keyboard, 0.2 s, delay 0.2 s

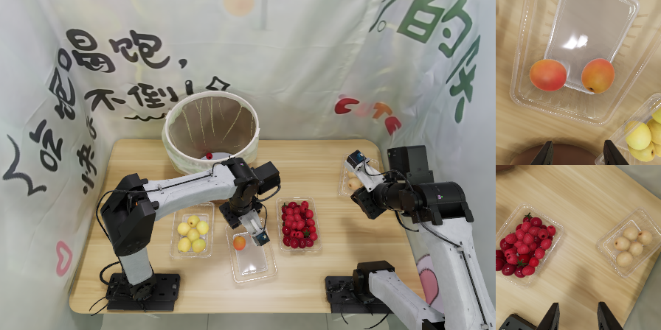R 292 654 337, -17 86 48, 83 -14 55, 34. L -13 794 323, -1 100 -1, -84 -2 -54, 44. Camera 898, 1 84 54, 100 -1 0

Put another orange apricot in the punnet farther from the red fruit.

L> d2 f1 x1
